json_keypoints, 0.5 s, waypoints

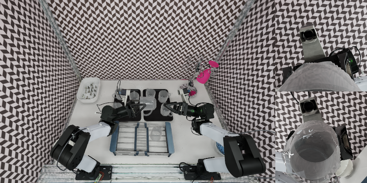R 277 -106 287, 18 98 13, 58 0 -81, 91. L 279 26 301, 22 -94 27, -75 1 66, 74. Camera -112 52 887, 63 0 -78, 0 -100 0
{"right": {"points": [255.4, -222.8, 271.1, 244.2, -105.8, 331.8, 308.9, -105.5, 241.4]}, "left": {"points": [252.3, 138.0, 268.7, 243.9, 26.2, 332.2, 314.6, 25.2, 270.5]}}

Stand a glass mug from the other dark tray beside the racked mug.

{"right": {"points": [253.0, -224.0, 279.3, 241.7, -107.8, 341.7, 309.8, -107.3, 253.5]}, "left": {"points": [251.7, 138.3, 269.9, 258.7, 26.4, 320.1, 298.5, 25.8, 285.6]}}
